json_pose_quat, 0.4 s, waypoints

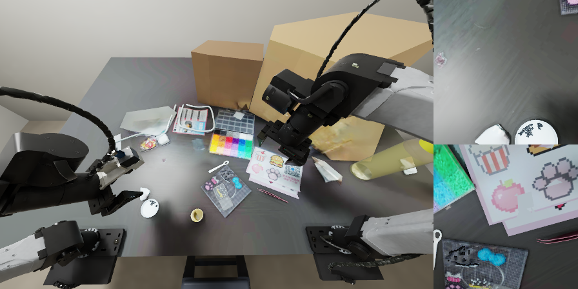R 234 -179 170, 0 6 -100, -66 -75 -4, 89. L 147 227 167, 30 -38 -87, -82 -58 -3, 75. Camera 51 3 541, 50 -1 -87, -1 -100 1
{"right": {"position": [0.234, -0.179, 0.170], "rotation": [0.027, -0.935, 0.355, 0.009], "gripper": 0.089}, "left": {"position": [0.147, 0.227, 0.167], "rotation": [0.103, 0.858, -0.449, 0.229], "gripper": 0.075}}

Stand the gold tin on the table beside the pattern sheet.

{"right": {"position": [0.223, -0.117, 0.138], "rotation": [0.068, -0.901, 0.417, 0.095], "gripper": 0.082}, "left": {"position": [0.116, 0.167, 0.137], "rotation": [0.139, 0.800, -0.541, 0.219]}}
